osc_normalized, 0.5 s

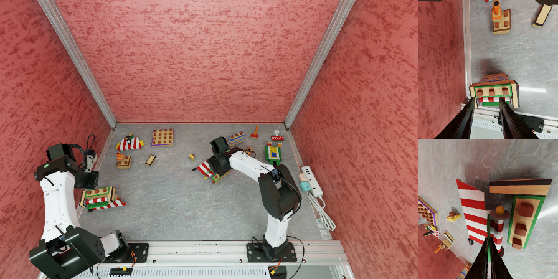R 364 -69 66, 30 30 -91, -69 -59 -42, 4. L 221 436 192, 29 17 -94, 2 -99 -17, 41. Camera -122 -36 893, 63 -1 -77, -1 -100 1

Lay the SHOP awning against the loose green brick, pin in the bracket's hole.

[0.022, -0.034, -0.081, 0.000, 0.000, 0.000, 1.00, 0.000, 0.000, 0.000, 0.000, 0.000, 0.000, 0.14]
